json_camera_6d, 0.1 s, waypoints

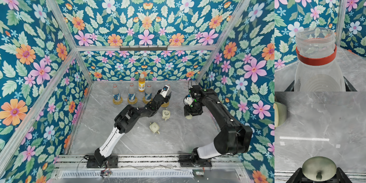R 367 165 792, 0 63 78, 100 -5 3, 52. L 245 -3 916, 60 -61 52, 80 46 -38, 59. Camera 888, -1 -63 -78
{"right": {"position": [0.367, 0.165, 0.792], "rotation": [-0.055, -0.775, 0.630, 0.998, -0.046, 0.031], "gripper": 0.052}, "left": {"position": [0.245, -0.003, 0.916], "rotation": [0.010, -0.647, -0.762, 0.801, 0.462, -0.381], "gripper": 0.059}}

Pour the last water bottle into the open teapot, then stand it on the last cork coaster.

{"right": {"position": [0.367, 0.164, 0.793], "rotation": [-0.049, -0.775, 0.630, 0.999, -0.044, 0.023], "gripper": 0.041}, "left": {"position": [0.245, -0.001, 0.918], "rotation": [0.007, -0.651, -0.759, 0.798, 0.461, -0.388], "gripper": 0.046}}
